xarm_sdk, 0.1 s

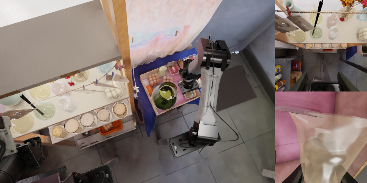R 250 -415 -289, -19 -22 -96, -1 -97 22, 53. L 171 270 255, 52 -1 -85, 0 -100 1, 54. Camera 70 -3 751, 26 -11 -96, -36 -93 1
right.set_servo_cartesian([250.5, -415.5, -288.9, 167.0, 10.5, -3.3])
right.set_gripper_position(491)
left.set_servo_cartesian([171.1, 269.7, 255.0, 179.4, -31.3, 0.2])
left.set_gripper_position(497)

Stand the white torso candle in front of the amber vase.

right.set_servo_cartesian([265.7, -416.3, -236.8, 173.4, 9.0, -2.5])
right.set_gripper_position(315)
left.set_servo_cartesian([171.1, 269.5, 254.8, 179.4, -31.3, 0.2])
left.set_gripper_position(505)
